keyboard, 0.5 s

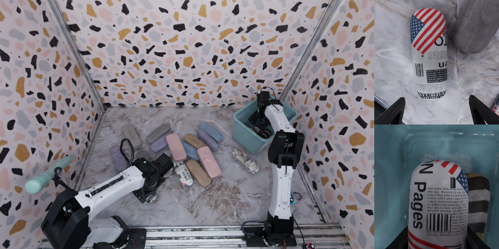R 419 803 670, 17 95 27, 66 9 -74, 61. L -148 796 302, -17 97 17, 66 -2 75, 85. Camera 878, 2 77 64, 100 -2 0

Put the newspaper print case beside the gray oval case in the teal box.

R> f6 w2 x41
